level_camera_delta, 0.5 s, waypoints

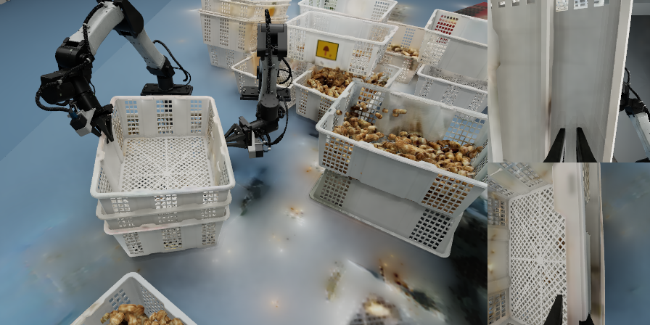R -402 599 749, 39 83 -39, -92 35 -17, 13. L -64 657 805, -87 6 -48, -5 -100 -4, 11. Camera 911, 0 68 73, 100 0 0

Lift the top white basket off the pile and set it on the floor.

R505494499498498497487 L500501500501500500501
